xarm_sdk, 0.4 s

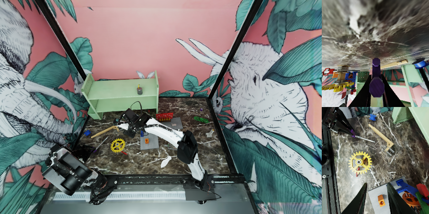R 262 156 179, 17 53 -83, 97 -25 3, 40. L 194 406 57, 59 -29 -76, 50 86 6, 18. Camera -106 -46 891, 63 -2 -77, -1 -100 2
right.set_servo_cartesian([262.0, 155.5, 179.0, 177.9, -33.8, 76.4])
right.set_gripper_position(363)
left.set_servo_cartesian([194.4, 405.6, 56.6, 175.4, 40.5, 146.8])
left.set_gripper_position(161)

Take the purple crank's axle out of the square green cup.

right.set_servo_cartesian([262.0, 155.5, 179.0, 177.9, -33.7, 76.4])
right.set_gripper_position(364)
left.set_servo_cartesian([190.3, 396.2, 55.2, 180.1, 41.0, 150.0])
left.set_gripper_position(0)
